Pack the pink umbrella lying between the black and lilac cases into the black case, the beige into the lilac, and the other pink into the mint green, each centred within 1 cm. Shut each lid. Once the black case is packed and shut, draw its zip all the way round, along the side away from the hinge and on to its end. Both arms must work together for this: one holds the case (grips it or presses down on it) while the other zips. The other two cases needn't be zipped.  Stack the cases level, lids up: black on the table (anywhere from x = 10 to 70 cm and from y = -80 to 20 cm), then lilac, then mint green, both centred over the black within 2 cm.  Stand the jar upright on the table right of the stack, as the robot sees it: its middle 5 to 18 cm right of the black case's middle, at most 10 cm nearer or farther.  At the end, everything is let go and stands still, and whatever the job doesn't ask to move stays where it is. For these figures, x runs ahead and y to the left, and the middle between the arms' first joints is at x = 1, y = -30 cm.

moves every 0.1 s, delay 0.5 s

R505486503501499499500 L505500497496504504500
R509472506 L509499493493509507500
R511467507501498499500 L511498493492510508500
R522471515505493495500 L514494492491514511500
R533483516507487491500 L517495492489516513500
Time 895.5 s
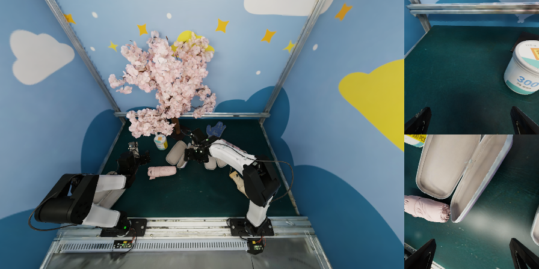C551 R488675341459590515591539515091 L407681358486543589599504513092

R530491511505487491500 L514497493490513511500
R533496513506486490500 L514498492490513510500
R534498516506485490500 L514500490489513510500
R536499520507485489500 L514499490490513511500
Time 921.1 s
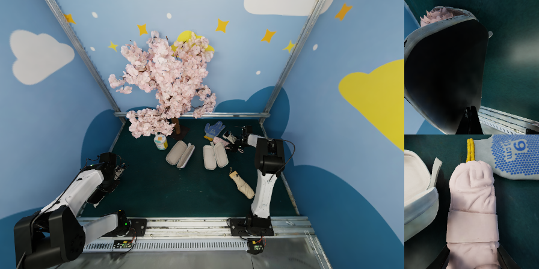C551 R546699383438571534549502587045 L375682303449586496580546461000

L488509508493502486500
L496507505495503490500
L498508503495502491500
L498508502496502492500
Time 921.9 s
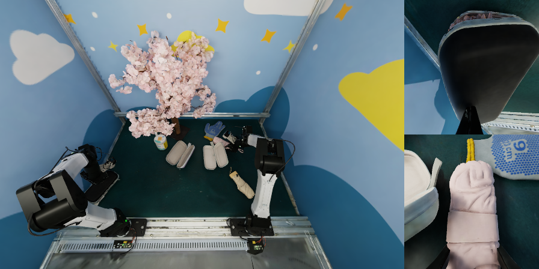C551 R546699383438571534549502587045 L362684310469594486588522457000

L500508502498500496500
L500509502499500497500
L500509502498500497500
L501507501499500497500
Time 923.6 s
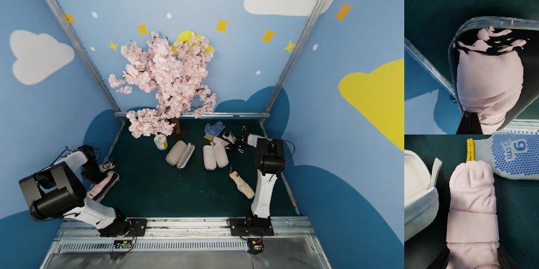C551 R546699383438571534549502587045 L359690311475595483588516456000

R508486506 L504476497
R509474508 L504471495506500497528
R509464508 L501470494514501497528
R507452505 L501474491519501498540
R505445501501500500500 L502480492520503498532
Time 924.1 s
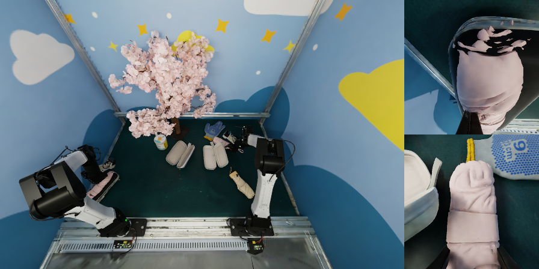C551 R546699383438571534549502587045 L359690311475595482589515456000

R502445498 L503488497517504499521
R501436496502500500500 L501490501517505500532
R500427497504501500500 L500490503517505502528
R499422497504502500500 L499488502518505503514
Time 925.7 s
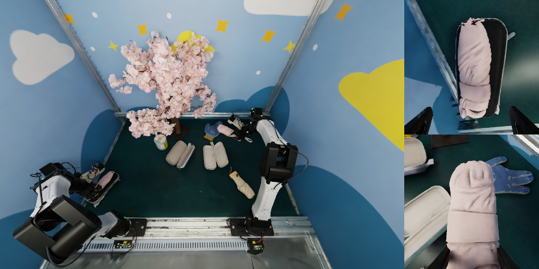C551 R550664381446577535559505581045 L362679304484595527587526459089

R502471489511531499500 L499498501
R503473491511531499500
R505474493512532499500
R507475495512532499500
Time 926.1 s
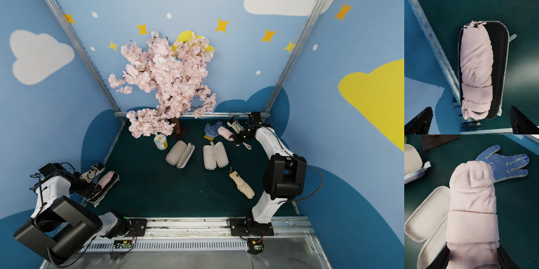C551 R548661371457580543576506565045 L361678305483594529586529459089

R508477495512533499500
R508483497513527500500
R508488499514520501500
R508490501514515502500
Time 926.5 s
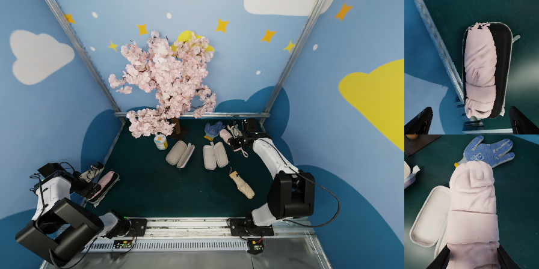C551 R546661363473581552591502542045 L361677305481593531586531459089

R506487505514511502500
R504481508515508502500
R502478509515506502500
R501477509515505502500
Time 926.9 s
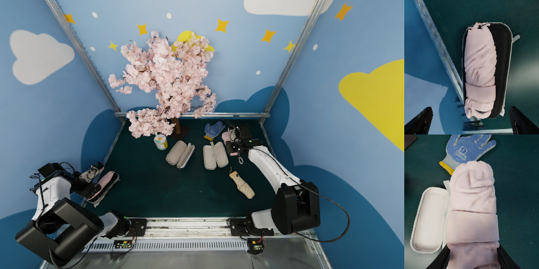C551 R545663358490581557598499519045 L361677305481593531586531459089

R501478508515505502500
R501479508514505502500
R501479508514505502500
R501476510513504502500
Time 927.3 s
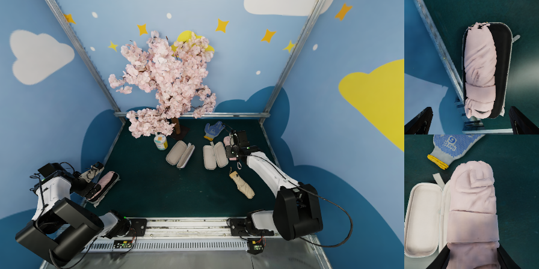C551 R547669354495581558600499510045 L361677305481593531586531459089

R501474510513503501500
R501472511513502501500
R501472511513502501500
R501473510512502501500
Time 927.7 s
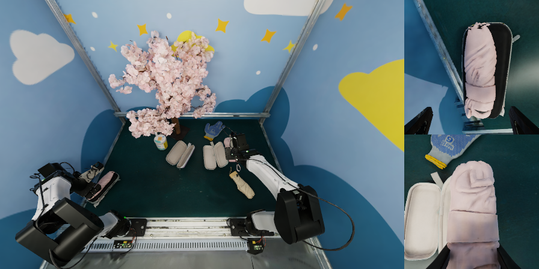C551 R546671353496580560600499507045 L361677305481593531586531459089

R501474510512502501500
R501477509510501501500
R501485507507501500500
R501494504
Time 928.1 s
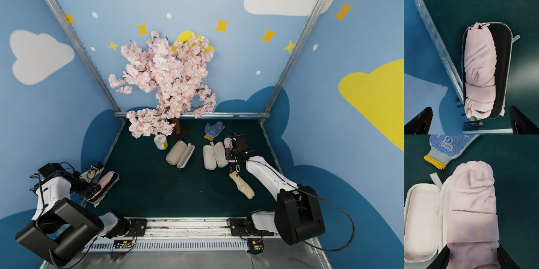C551 R546671353497579561600500505045 L361677305481593531586531459089

hold
hold
hold
hold
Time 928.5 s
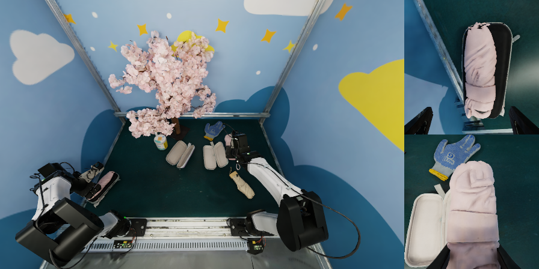C551 R547666355497573568600500504045 L361677305481593531586531459089

R484502499501500501500 L503500509498500500500
R469503498503500502500 L507500518495499500500
R458504498504500503500 L510499526493498499500
R471506500503502503500 L504497520495496500500
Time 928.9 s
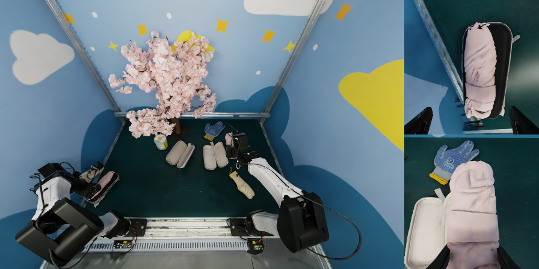C551 R547665356498572570600500503045 L361677305481593531586531459089

R476511502503504503500 L496495510498494501500
R474515502504505503500 L494496502499494501500
R469517502504505503500 L495496501500496500500
R467525501504504504500 L495496502
R474531503505505504500 L495495503
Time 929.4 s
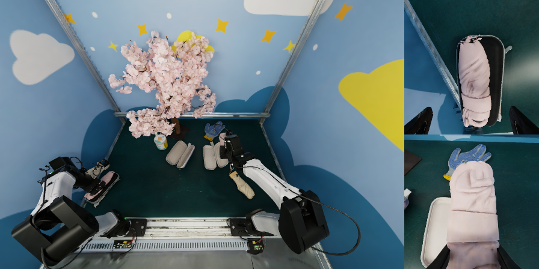C551 R536664355493569572600501508045 L365678310483595526584528454089

R486528504504505503500 L496496503
R489530505503505502500 L497498501
R488530506504504502500
R491531506502503500500
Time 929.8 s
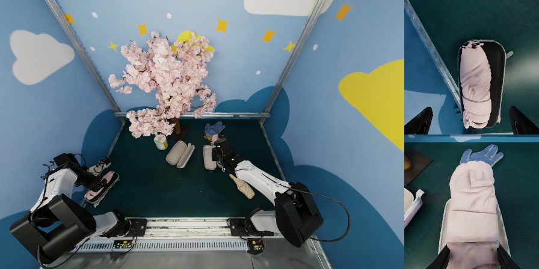C551 R525668354492566574600503508045 L365678311482595524585528456089

R496533503498503498500
R501526504497503497500
R503520504497503497500
R502518503497502497500
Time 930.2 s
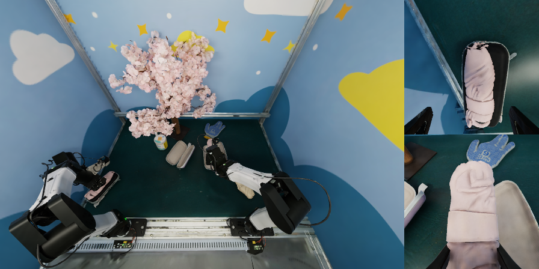C551 R519678354492565576600505506045 L364677312481595525586528457089

R502518503497502496500
R501516503497502497500
R500514503497502497500
R498511504498502498500
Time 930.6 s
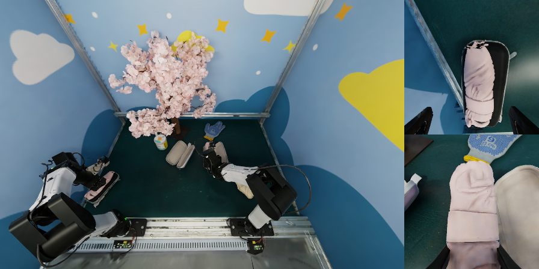C551 R517687354493567574600504506045 L364677312481595524586528458089

R497511505498502498500
R497512503498502498500
R498513503497501498500
R499510502498501498500
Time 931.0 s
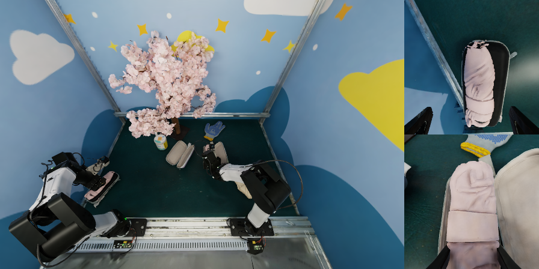C551 R517693353495570572600501505045 L364677312481595525586528458089

R500507503
R500505502499501498514
R500505502499501498511
R501505502499501498506
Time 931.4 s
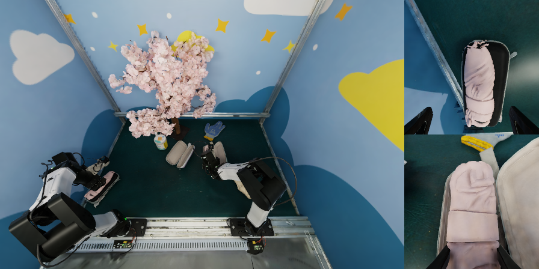C551 R516695354496571570600501505045 L364677312481595525586528458089

R503510498497501497500
R504512496496501497500
R504511495496501497500
R503507495497500498500
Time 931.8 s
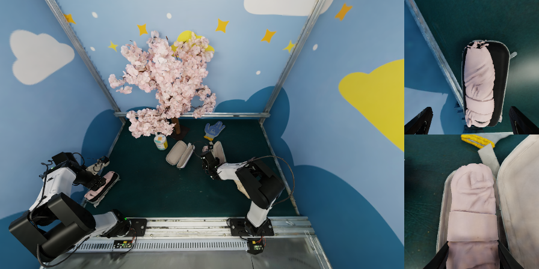C551 R515695354496571571600501505053 L364677312481595525586528458089

R502504496
R502498492499500501500
R502492487500500503500
R502486483502500504500
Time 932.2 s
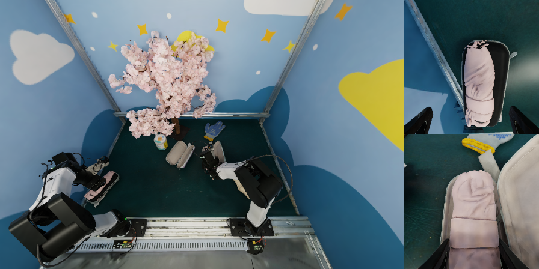C551 R515696355497570571600501504056 L364677312481595525586528458089

R502481480503500506500
R501475479504500509500
R502474478505501510500
R503476478504501511500
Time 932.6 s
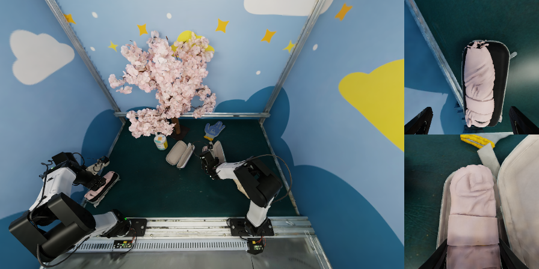C551 R515697354497571570600500504056 L364677312481595525586528458089

R502485484503501508500
R502489487502501507500
R502491487502500506500
R502490487502500506500
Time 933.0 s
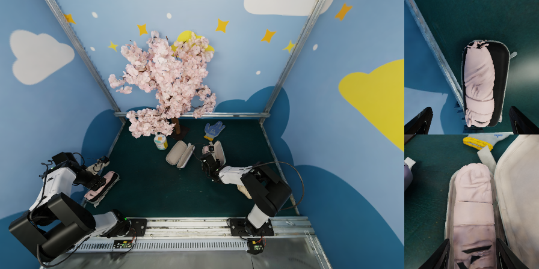C551 R515692349493569572600505504056 L364677312481595525586528458089

R501488489503500506500
R501489491502500506500
R502491490502500505500
R502491490502500505500
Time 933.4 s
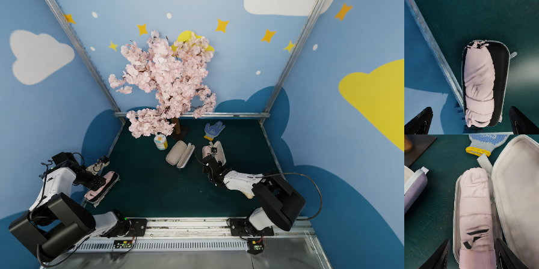C551 R516687344489566574599513503056 L364677312481595525586528458089

R501492490502500504500
R502495492501500503500
R503497494
R504499496
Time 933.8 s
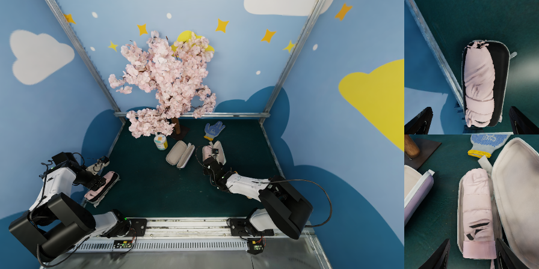C551 R515684342486564576598517503056 L364677312481595525586528458089

R504500496
R504499496
R504499496
R502498497
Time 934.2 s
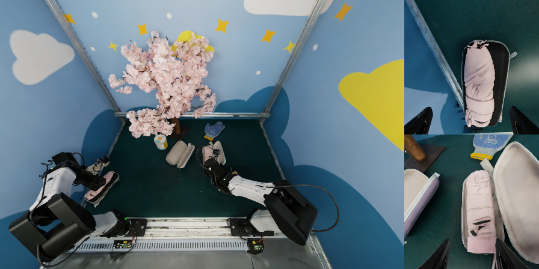C551 R515681340484562577598521504056 L364677312481595525586528458089

R501499499
hold
hold
hold
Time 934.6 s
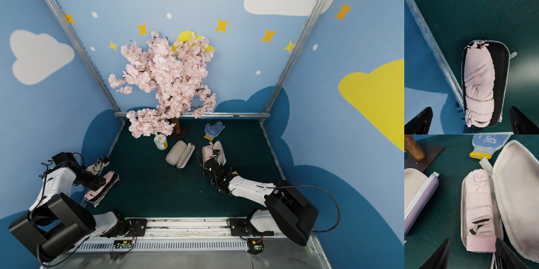C551 R515682340484562577598521503056 L364677312481595525586528458089

hold
hold
R512497492498499500488 L498506496498499499500
R524496483495497499488 L497512492495499497500
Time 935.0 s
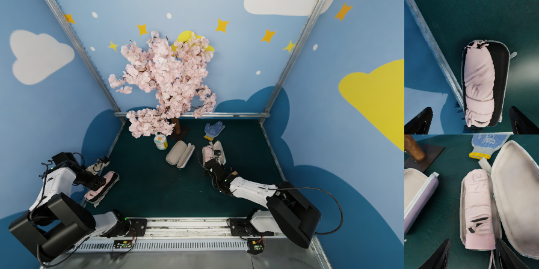C551 R516681339484562577598521503056 L364677312481595525586528458089

R533495475492496498494 L495518489494499495500
R525500480492496496500 L497514491495500496500
R526506481488493495482 L498514492495500496500
R531510480484491494482 L499515493495501496500
R538506479483491495491 L499518491494500495500
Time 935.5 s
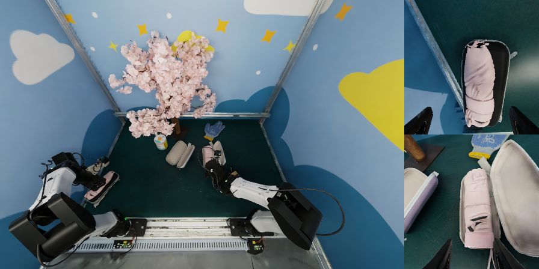C551 R517681338483562577598522503047 L364678312482595524587527458089

R531501491481488497480 L500519493493500494500
R524500505479484500480 L501518496494501494500
R515497514481484502492 L502515498494501495500
R505496521486483505500 L502512498496501496500
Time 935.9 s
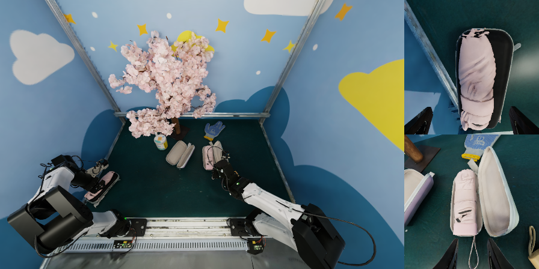C551 R527676334483565574597523503031 L362682309486597518589521458089

R497497525490484507500 L502510498496501497500
R496496533492486508500 L502510498496501497500
R496496524495490506500 L502507498497500497500
R495496526496491507495 L502507498497500497500
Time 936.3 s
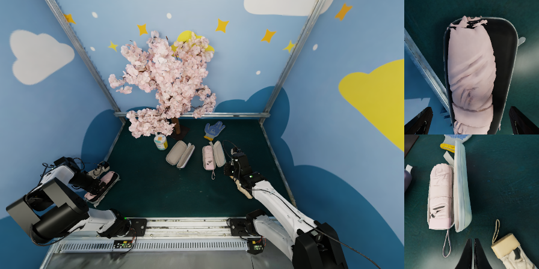C551 R542675335484576563598521500004 L361688308492599512590512458089

R494499530496491507495 L502509498496500497500
R496501538495492508500 L502511499496500497500
R493514529497494506500 L502514498495500496500
R489525515498494505500 L501514499495500496500
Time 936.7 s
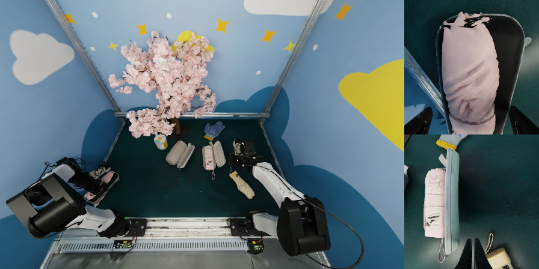C551 R545675345475581553596526506005 L361691308495599509590508457089

R481526504499495503500 L501510499496501497500
R476523502500496501500 L501506499
R470512501500498499500 L502502498
R471505503501500498500 L502501498
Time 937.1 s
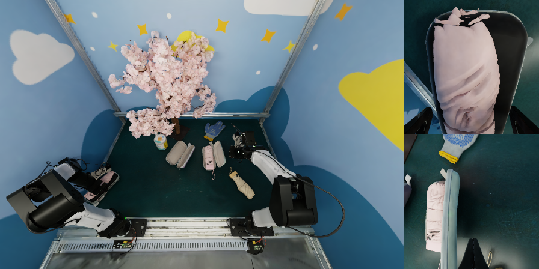C551 R546675356469582549595531509000 L362694307499600506590504457089

R474502503500502497500 L502501498499500500460
R476502503499503497500 L502501498499500500460
R475502503499503496500 L502501499499500500460
R474500505499503495500 L502501499499500500460
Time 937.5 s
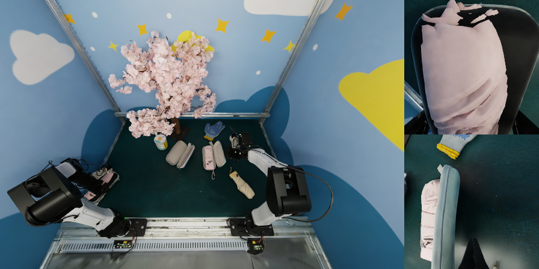C551 R541682357467582546594532512000 L361697308502600503590500457089

R474500505499503494500 L502501498499500500460
R475502504499504494500 L502501498
R477506502498504493500 L501501498
R478509501498505493500 L501501498
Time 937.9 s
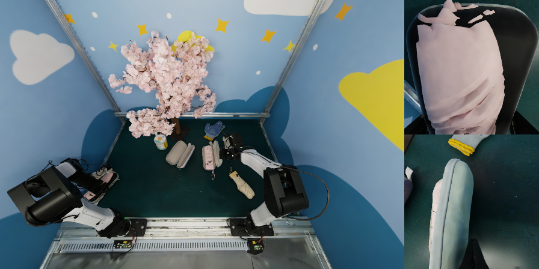C551 R533682356469583547595528513000 L361697308501600503590500457083

R479512501498505492500 L501501497
R480513501498505492500 L501501498
R488511502498504494500 L501501498
R491512503498504496500 L502501498
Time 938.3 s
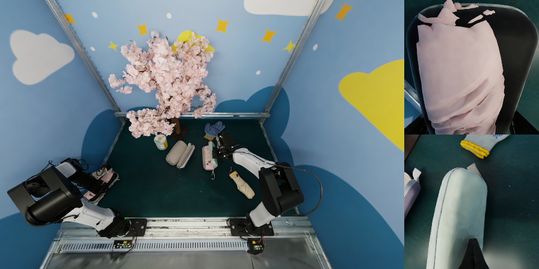C551 R523681357475584548597522512000 L361697308501600503590500457083

R493513502498503496500 L502501498
R493513503499502497500 L502501498
R493513502499501497500 L502501498
R493511503 L502501498
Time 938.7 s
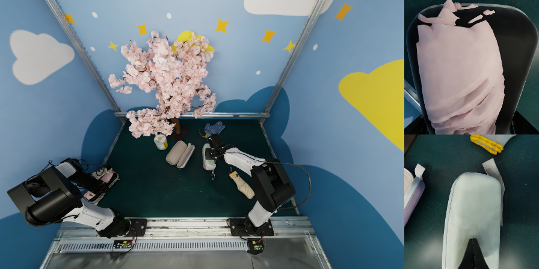C551 R515684356481585549598516511000 L361697308501600503590500457083

R493511504 L502501498
R494510504 L502501498
R495511504 L502501499
R496512503 L502501499
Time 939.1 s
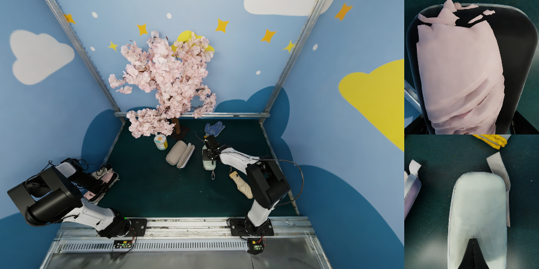C551 R514687356485586548599513508000 L361697308501600503590500457083

R496512503 L502501499
R497512501 L501501498
R498511500 L501501498
R499510499 L501501499
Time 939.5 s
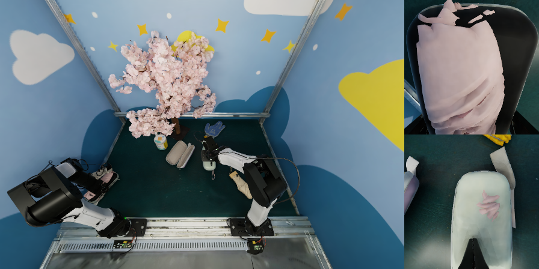C551 R512689356486587548599512508000 L361697308501600503590501457083

R499511499 L502501499
R499511499 L502501499
R500509498 L501501499
R500506498 L501501499
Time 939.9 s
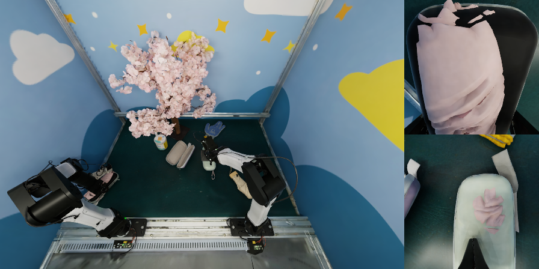C551 R512689357485586549599512508000 L361697308501600503590501457083

R502506498 L501501499
R502506498 L501501499
R502506498
R502505498
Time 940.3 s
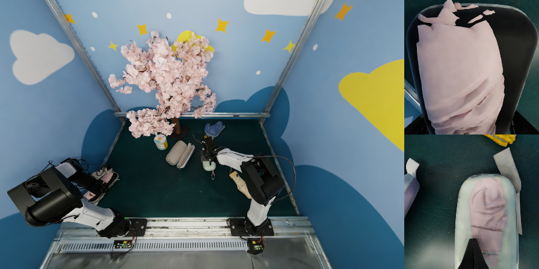C551 R511690357485586549599512508000 L361697308501600503590501457083

R502505497
R502506497
R502506497
R502505497
R502505497
R502505497
R502505497
R503492496
R504478495
R516477485495497497516
R526476478494493496516
R528476475495490497512
R533479472495488498517
R532485469494486498517
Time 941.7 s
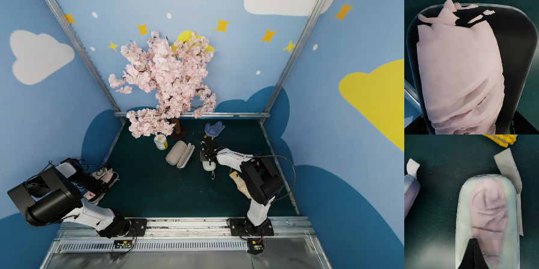C551 R511690357486586549599512508000 L361697308501600503590501457083

R532488467493485498508
R531487467496484500518
R530487467498484502518
R529487467500484504509
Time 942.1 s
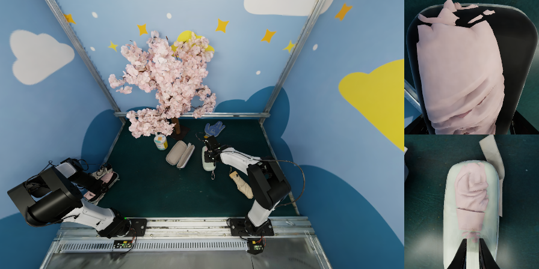C551 R518687352489590542599507511019 L361697308501600503590501457083

R527487469501483506518
R527488469502483507518
R525489469502482507509
R524489469503482508516
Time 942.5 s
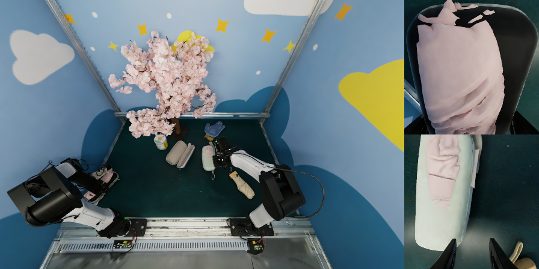C551 R530687342489594533598505520045 L361697308501600503590501457083

R523489468503481508516
R523490468504481508508
R521490467507482508500
R520491467510483508500
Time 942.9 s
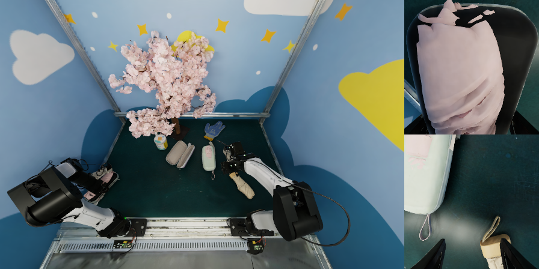C551 R543686333483594530596508529067 L361697308501600503590501457083

R517491468512484508500
R508490478511485507500
R503490482511485507508
R501491485511487506508
